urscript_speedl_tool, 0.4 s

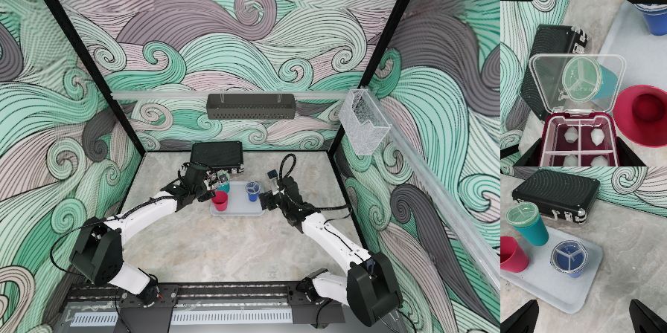R 86 716 465, -34 58 74, 91 0 42, 88. L -174 730 513, 18 68 71, 40 60 -69, 67. Camera 898, 1 77 64, 100 -1 0

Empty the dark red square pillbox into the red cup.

speedl(in_tool([0.000, 0.000, 0.000, 0.00, 0.00, 0.00]), a=5) # right
rq_move(9) # right
speedl(in_tool([0.015, 0.013, -0.003, -0.12, -0.02, 0.32]), a=5) # left
rq_move(99) # left
